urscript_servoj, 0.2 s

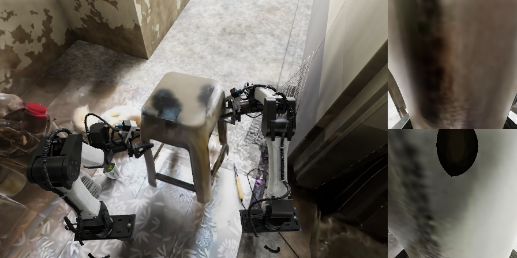R joints -2 149 114 -78 -80 -105, 447 -151 410, -3 99 -16, 99 1 -14, 73. L joints 1 103 27 46 70 19, 316 150 431, 32 -93 -17, -92 -34 16, 78. Camera -128 -29 1219, 52 -1 -85, -4 -100 -1
servoj([-0.0336, 2.6016, 1.9940, -1.3655, -1.3879, -1.8400]) # right
rq_move(58) # right
servoj([0.0261, 1.7962, 0.4794, 0.7963, 1.2262, 0.3311]) # left
rq_move(44) # left

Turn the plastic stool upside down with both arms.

servoj([-0.0659, 2.4814, 1.9453, -1.4953, -1.3838, -1.7195]) # right
rq_move(74) # right
servoj([0.0112, 1.7037, 0.5304, 0.7435, 1.2978, 0.0163]) # left
rq_move(59) # left
